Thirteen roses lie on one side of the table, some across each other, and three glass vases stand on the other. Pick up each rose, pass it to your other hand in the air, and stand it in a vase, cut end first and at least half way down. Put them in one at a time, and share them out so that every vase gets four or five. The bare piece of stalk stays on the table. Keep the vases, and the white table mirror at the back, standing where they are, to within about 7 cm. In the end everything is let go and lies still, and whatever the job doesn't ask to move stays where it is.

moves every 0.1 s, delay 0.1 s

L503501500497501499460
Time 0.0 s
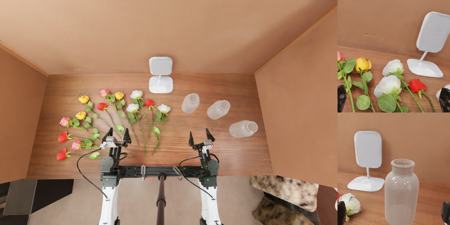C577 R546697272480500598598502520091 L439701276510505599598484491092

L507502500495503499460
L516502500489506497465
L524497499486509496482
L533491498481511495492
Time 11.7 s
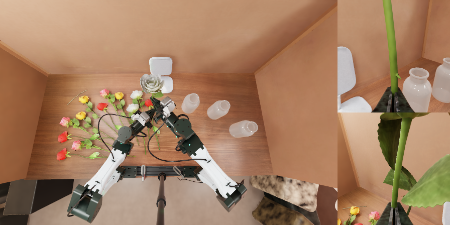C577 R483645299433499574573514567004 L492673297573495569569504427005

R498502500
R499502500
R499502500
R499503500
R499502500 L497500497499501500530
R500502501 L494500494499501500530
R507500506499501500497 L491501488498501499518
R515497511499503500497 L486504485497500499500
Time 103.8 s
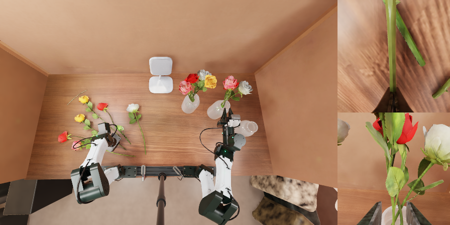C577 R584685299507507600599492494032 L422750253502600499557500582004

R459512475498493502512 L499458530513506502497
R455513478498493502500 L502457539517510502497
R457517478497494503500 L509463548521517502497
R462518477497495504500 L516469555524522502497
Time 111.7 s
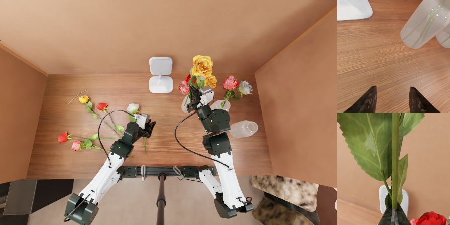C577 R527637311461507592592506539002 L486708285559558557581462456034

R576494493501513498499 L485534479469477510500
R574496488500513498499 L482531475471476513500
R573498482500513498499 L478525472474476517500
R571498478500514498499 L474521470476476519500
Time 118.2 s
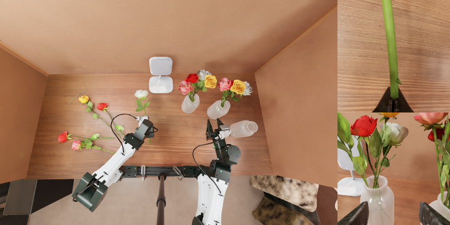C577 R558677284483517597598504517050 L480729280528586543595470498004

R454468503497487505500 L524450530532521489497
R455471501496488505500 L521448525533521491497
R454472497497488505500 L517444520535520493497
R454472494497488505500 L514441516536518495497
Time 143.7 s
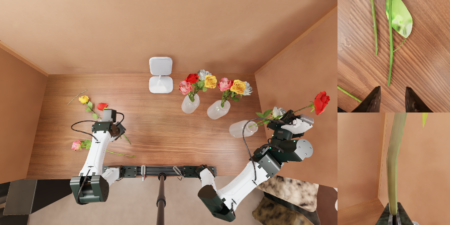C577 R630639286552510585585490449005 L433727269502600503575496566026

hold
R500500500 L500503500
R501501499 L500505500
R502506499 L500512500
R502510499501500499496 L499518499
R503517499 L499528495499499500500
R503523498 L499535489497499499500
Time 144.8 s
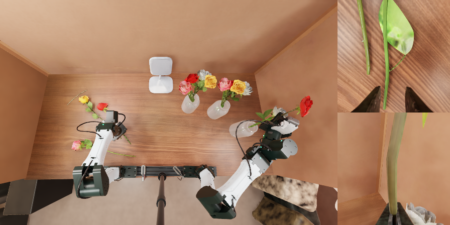C577 R631654287552510585585490449005 L432739271502600506574495567026

R502547499497500499496 L502530488497500500500
R502550498496500499496 L502528487497500499500
R501552496495500499496 L502523487496500499500
R502553495495500499496 L503519488496500499500
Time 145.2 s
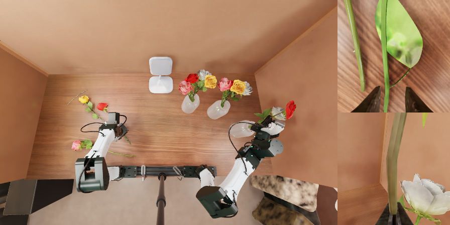C577 R630670287552512585585490449005 L432747271502600506574495567026

R503550495495500500496 L502515489
R504550494494500501496 L502512489
R504540495495500501496 L502510489
R503532495496500500496 L502509489
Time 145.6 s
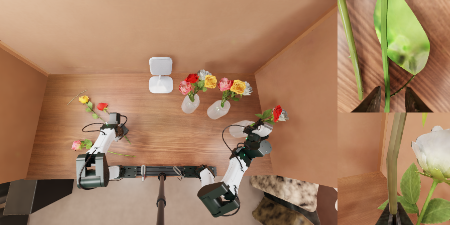C577 R629686286552516584585488449005 L432750270502600505574495567026

R503521497 L502508489
R504516497 L502507489
R505510497498500499522 L502507489
R505507497499500500522 L502507489
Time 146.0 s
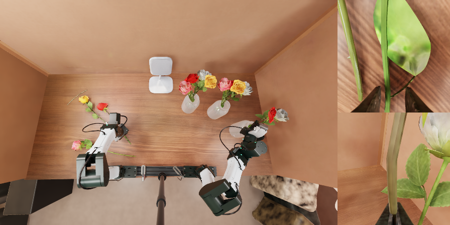C577 R629691285552517583585487449008 L432751270502600504574495567026

R502504494499499500515 L502505492498500500474
R500503490 L501503496499500500474
R494500481 L501501499500500500494
R489495473 L501501499
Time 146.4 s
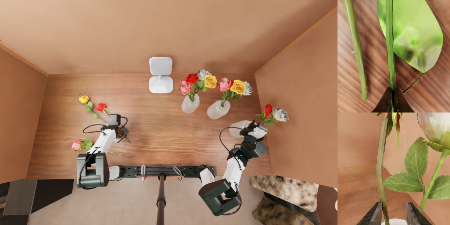C577 R629693283553519583585488449025 L432752268502600503574496567005

R480490468500498497500 L501501498
R473489467500497497500 L501500498
R462490470501495497524 L500495499
R456491474502494497524 L500490499
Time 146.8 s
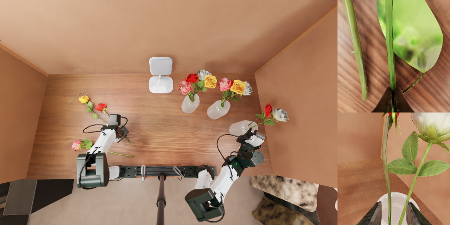C577 R621691272553520583585488448032 L432752268502600503574496567005

R450493482502492498512 L500479502
R448494487502491499500 L501467505502501500496
R447493497502488499500 L504459519509504500496
R448491505502485500500 L506455532516506499496
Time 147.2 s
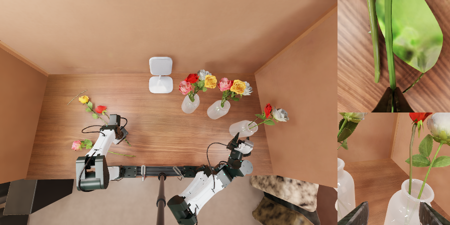C577 R603688266547517586588487454049 L432748265503600498574500567005

R452486512501483501500 L512458543522511498496
R455479516501483502500 L519462547525516498496
R456464520502482501500 L527467553530522497496
R456451522504481500500 L532468558534525497496
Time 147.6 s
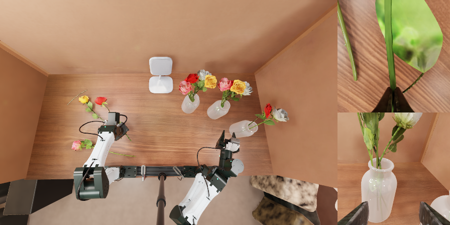C577 R584687270525519595597489477049 L436739276506598517579485560005

R456452522502481500500 L538466553534528498496
R454458521501481501500 L541469542531529499496
R453459517501482501500 L543467533530529500496
R452458515501482501500 L544463529531528500496
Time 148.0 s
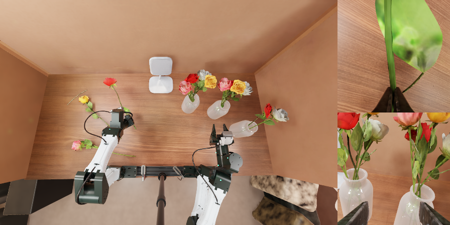C577 R565676278498518598599490504049 L448730296518584551589464528005

R450459511501482501500 L546456523532528501496
R449460509501483501500 L547453519532528502496
R448461504501483501500 L548449512533528502496
R448461502502483501500 L548447506533527503496
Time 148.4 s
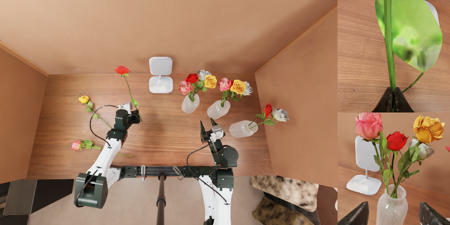C577 R545666280473520594595491529049 L462718306536561571591459489005

R448462498502484501500 L548445498534526503496
R447464495501484501500 L547443493535525504496
R448466492501485502500 L544443486535523504496
R451466490501485502500 L541445481534522504496
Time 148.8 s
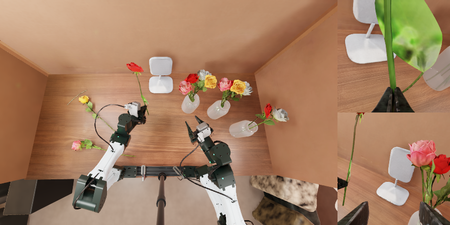C577 R525657278451520585586491551049 L477701308555531578583469454005

R459470489501488502500 L534451478530519504496
R465473489501490502500 L529457477527516504496
R476477492501494502500 L522467480521512503496
R484480496501496502500 L516474484516509503496
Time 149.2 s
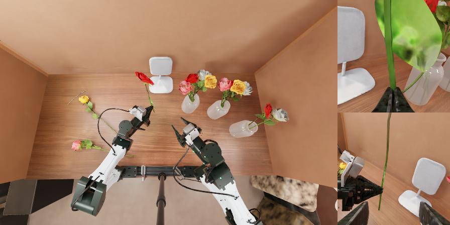C577 R510652274437521575575492565049 L487687303568508573573487433005

R493483500 L510482488510506502496
R498485501 L507485491508504502496
R500486502 L505486493506503501496
R500487502 L504487493506502501496
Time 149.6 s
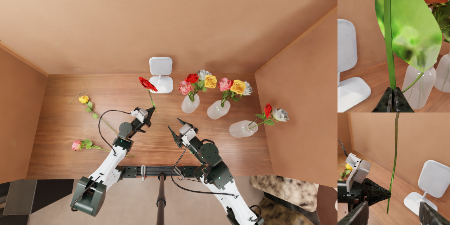C577 R507651273435522573574493567049 L489684301571504570570492429005

R500486502 L504487494506502501496
R500487502 L504486494506502501496
R500489502 L503488496505502500496
R500494501 L502492497503501500496
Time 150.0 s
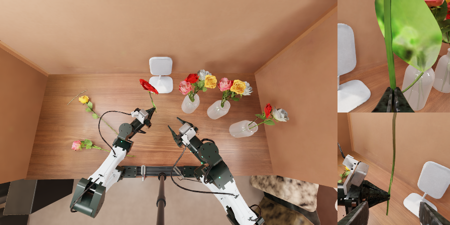C577 R507649273435521573574493567049 L490682300572502569569495428005

R500497501 L502496499
L501498500
hold
hold
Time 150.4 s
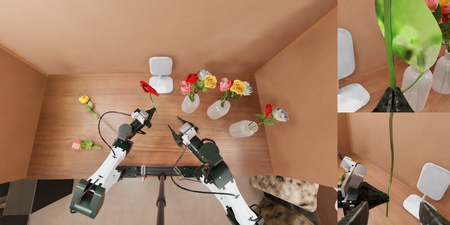C577 R507648274436521574574493567049 L491681299573501569569497427005

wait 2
R496499504502500500500
R492498508503500501500 L500499501
R483495516505499503500
R476496523506499503500
R467500531506499503500
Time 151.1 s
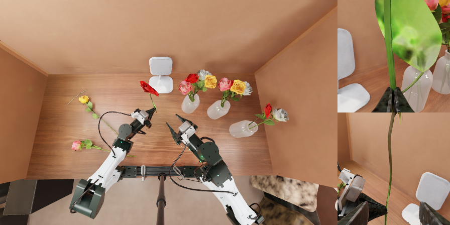C577 R504644277435512575574492566049 L491681299573501569569497427005

R461504536506499502500
R461507537504500501500
R464503534504500501500
R472498527503500501480
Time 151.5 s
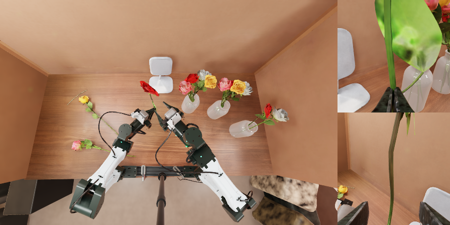C577 R490645291433506574574491567049 L491681299573501569569497427005

R477499522502500500480
R485499515502500500490
R489498510
R494498505
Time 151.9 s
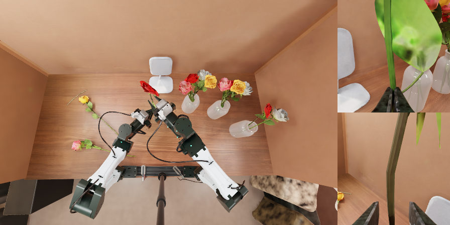C577 R483646299433505574574490567030 L491681299573501569569497427005

R496498502
R498498501
R498498500
R498499500
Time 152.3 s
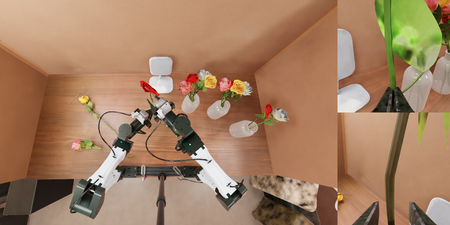C577 R483645299433504574574490567030 L491681299573501569569497427005

R498499500
R498500501501500499470
R499500501501500499470
R500500500500500499491
hold
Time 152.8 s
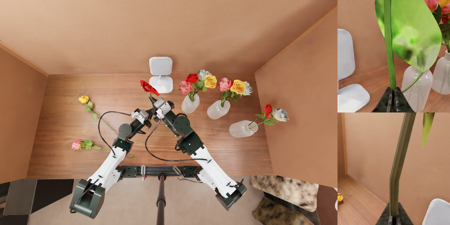C577 R482645299433504574574490567005 L491681299573501569569497427005

hold
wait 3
L496500496500500500530
R501500500 L493500493500500500530
R505494498 L486502488499499499519
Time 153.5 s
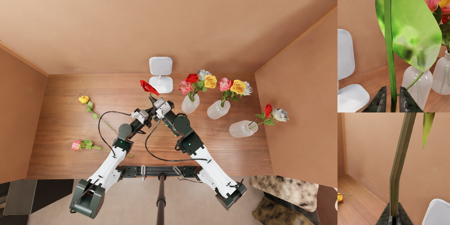C577 R482645299433505574574489567005 L491680299573501569569497427024

R510488495 L481505483497499499500
R522480497501502501496 L475519482489497498500
R534473497502504502496 L472527483484495496500
R551467501504507503496 L473535489477492493500
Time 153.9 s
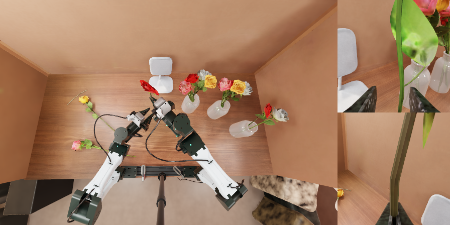C577 R484645299434509575574489566005 L485680295571502570570493429034

R562465505504510503496 L474540493472489491500
R571473511504512502496 L474544496468486490500
R574481515503514502496 L472545498466482489500
R577489515502515501496 L469544497466479489500
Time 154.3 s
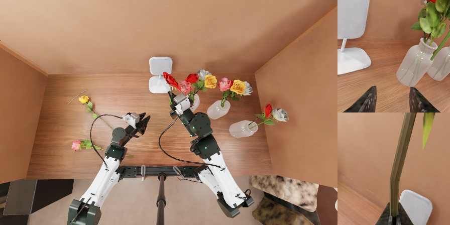C577 R506637304447506585584489553005 L479692292565522573575467442034

R578494512502516500496 L468540495467476489500
R579495505502516500496 L467532492470474490500
R579497500501516500496 L466527491472472490500
R578502494500516500496 L465523488474470492500
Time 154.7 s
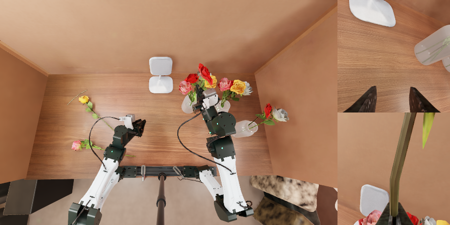C577 R534634310468505595594488532005 L470709287552550570581446479034

R577506491499516500496 L464523484474469493500
R575509485498517500496 L464521479475468495500
R574512481497517500496 L463519476476467496500
R572514475497517500496 L463517471477466498500
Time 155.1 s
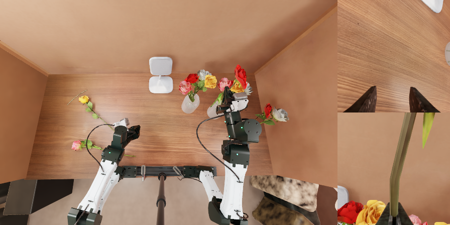C577 R563631307493503600599488508005 L460720278534572560579444522034

R571515471497518500496 L462515468477465499500
R567515464497518500496 L462512464478464502500
R564515460497518500496 L462510461479464504500
R560515455498519500496 L463505457480463506500
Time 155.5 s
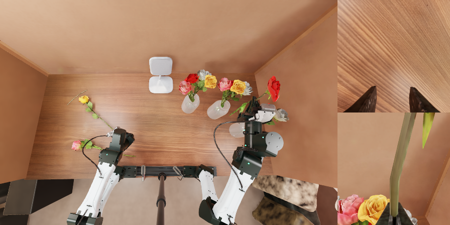C577 R590632296519504598597487481005 L449727263516590541567460563034

R557516452498519501496 L463502454481463508500
R550517458497517501496 L466498457484466510500
R544517466497515502496 L468496461486469511500
R538518485497510502496 L473495470490475510500
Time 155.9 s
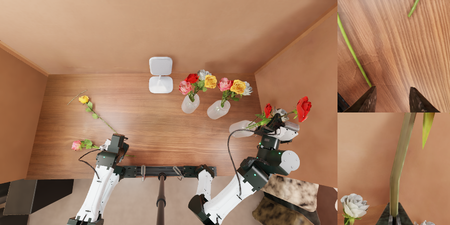C577 R611632280545503589589485456005 L439728245497598518544485589034

R536519498497508503496 L478495476493479510500
R532520516498504503496 L484496486497486508500
R528517524499502502496 L488498493499491506500
R520512523 L491499498500495504500
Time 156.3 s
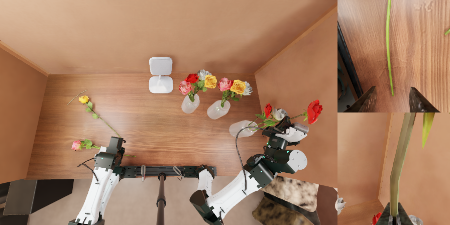C577 R623635280552506585585486449005 L434727237488599508528495596034

R513508520 L493499498500496503500
R505501512 L494500498499497503500
R502497505 L494500498499497503500
R500495500 L494500498499498503500
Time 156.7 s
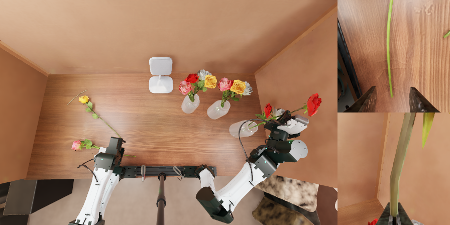C577 R628640286552508585585486449005 L433726237487599509526495596034

R500495500 L495500498499498503500
R500496500 L496500499
R500497500 L498500500
hold
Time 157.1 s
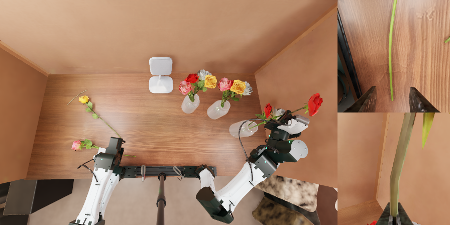C577 R628639286553507585584486448005 L432726237484598509524496597034

hold
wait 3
R500502501 L500503499
R500503501 L500503499
R500503501 L500503499
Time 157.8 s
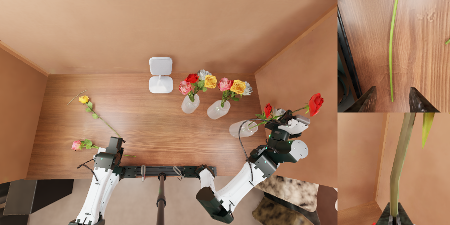C577 R628638286553506585584486448005 L431726237484598508524496597034

R500504501 L500503499
R500504501 L500503499
R500504501 L500503498
R500504501 L500503498
R500504501 L500503498
R500504501 L500503498
R500504501 L500502498
R501504500
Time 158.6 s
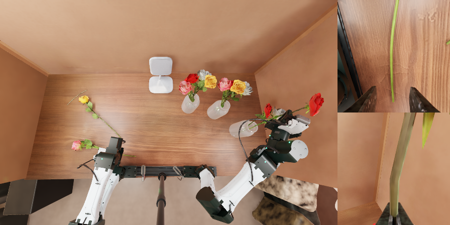C577 R628638286553505585584486448005 L431727237483598507524497597034

R501504500
R501504500
R501504500
R501504500
R500503500
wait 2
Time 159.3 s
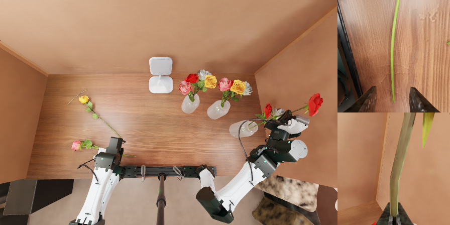C577 R628639286553506585584486448005 L431727236483598507524497597034

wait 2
R501501500 L499503501499500500500
R502502500 L499505501497500500500
R503507500 L498511503493501501500
R504512499499500501496 L497516503490501501500
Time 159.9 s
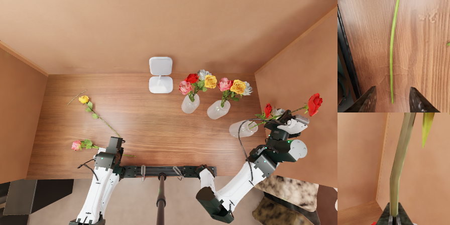C577 R628639287553506585584486448005 L431728237483598507523497597034

R504521500 L495522502487502502500
R503525499 L493526501486502502500
R503532499 L492528498488502502500
R501535498498500500496 L491529495490502502500
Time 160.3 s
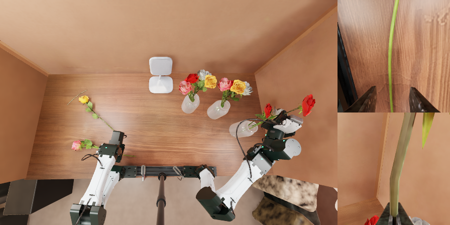C577 R629647288553507585585486449005 L430736239482598494522510597034

R500539498 L492526494493502501500
R499540497498500498496 L492524494495502501500
R498544496497500497496 L493521493497503501500
R498546495496500497496 L494519493497503501500
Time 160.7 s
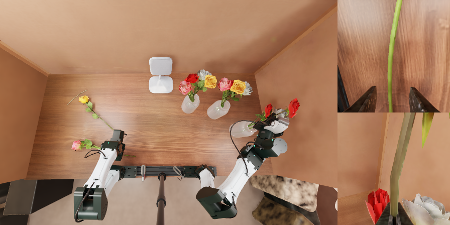C577 R630663289552509585585487449005 L428745238481598489522515596034

R498547494495500496496 L495515493497502501500
R499549493495500496496 L495512494497502501500
R501548493495500497496 L496508496498502501500
R501547493494500499496 L496505497498502501500
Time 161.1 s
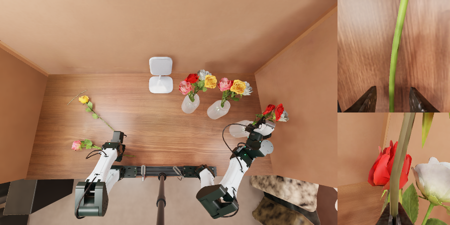C577 R628678287553510584584483449005 L427750236481598488523516596034

R501537494495500499496 L497503498
R501527495496500498496 L497502498
R502517496497500498496 L497502498
R502512497497500498496 L497502498
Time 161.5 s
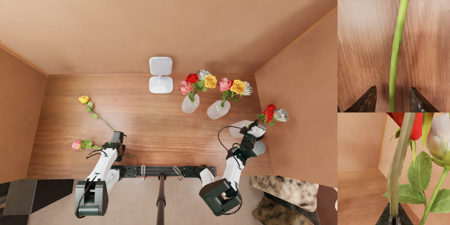C577 R628691286553513584584481450005 L427751236482598488524516596034

R502505497498500498522 L497502498
R502502497499499498522 L497502498
R500500494499500498515 L497502498498500502466
R498500491 L497502498498500502466
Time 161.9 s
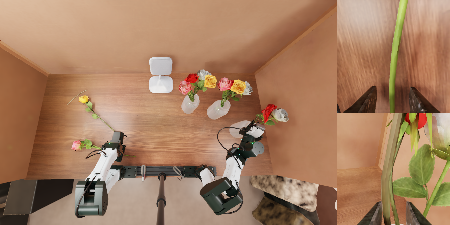C577 R628693285553514584584481450025 L427751236481598488524517596022

R493497484 L498501497498500501490
R490492478
R484488471500499497500 L499500499
R481488468500498497500 L499499499
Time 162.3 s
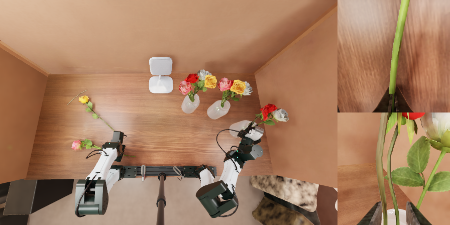C577 R626693280554516583584481449025 L426751236481597487524517596004

R473488469501497496500 L499494500
R467488473501496496500 L499490501
R459490479501494497525 L500479504501501500497
R457490483501493497525 L500469512505502500497
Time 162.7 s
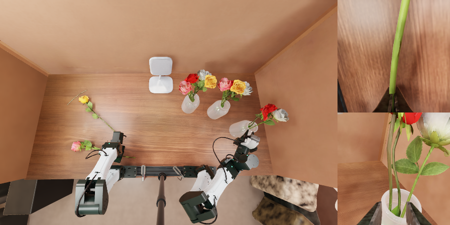C577 R616691270553515584585481450032 L426750233481597483523522595004

R455492488502492497511 L502464527511505499497
R453495492502491497500 L505464535514508497497
R453495499502489499500 L510470545517514495497
R456492502502488500500 L515476553520519492497
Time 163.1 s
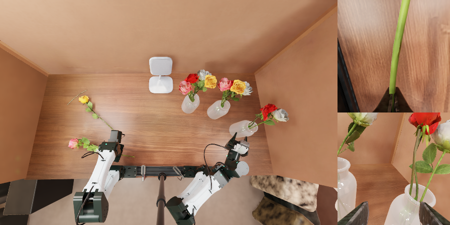C577 R600688266546512588588480457049 L426741238481598490527515595004

R460488507501487502500 L523483563524525490497
R462480510502486503500 L530485571527530489497
R462468514503485503500 L536483571527533490497
R462455516504485502500 L539479568526535492497
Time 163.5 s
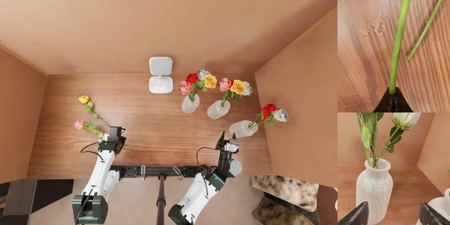C577 R585689270527515595596484475049 L431738258489597520547488588004

R461454517503484503500 L541475563526536494497
R462458516501485504500 L543470560527536495497
R461460514501485505500 L545465556527536497497
R460459512501485505500 L547463551527536499497
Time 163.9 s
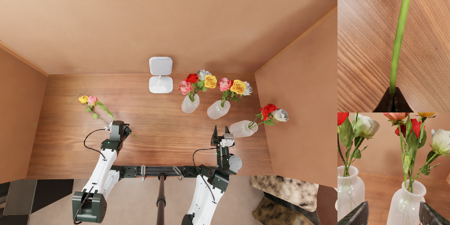C577 R569679276504516599599489498049 L442733280505587550569461561004

R459460509501485505500 L549458546528536501497
R458460507501485504500 L550454542529536502497
R457461505501486504500 L551451535530535504497
R457462503500486504500 L551449531531534505497
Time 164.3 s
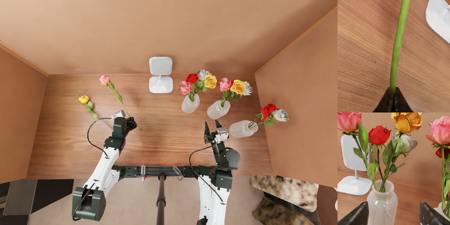C577 R553670280481517597598495520049 L454722296523567571583449522004

R457463501500486504500 L551446524532533507497
R457463499500486504500 L550446518532532508497
R456464495500486504500 L550444512533530509497
R455465493500486504500 L550444507533529510497
